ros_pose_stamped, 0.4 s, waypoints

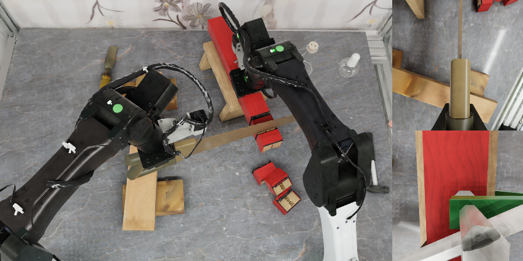R 487 -117 124, 31 11 -94, 33 -94 0, 50. L 276 71 205, 8 -27 -96, -94 -34 2, 24. Camera -1 -1 958, 40 1 -92, 1 -100 -1
right_pose: {position: {x: 0.4875, y: -0.1171, z: 0.1243}, orientation: {x: -0.971, y: -0.167, z: -0.167, w: 0.029}}
right_gripper: {position: 0.0499}
left_pose: {position: {x: 0.2760, y: 0.0706, z: 0.2049}, orientation: {x: 0.812, y: -0.565, z: 0.111, w: 0.091}}
left_gripper: {position: 0.0240}

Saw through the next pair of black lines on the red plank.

right_pose: {position: {x: 0.4875, y: -0.1179, z: 0.1166}, orientation: {x: -0.972, y: -0.166, z: -0.162, w: 0.028}}
right_gripper: {position: 0.0086}
left_pose: {position: {x: 0.3019, y: -0.0092, z: 0.1799}, orientation: {x: 0.818, y: -0.564, z: 0.093, w: 0.071}}
left_gripper: {position: 0.0000}
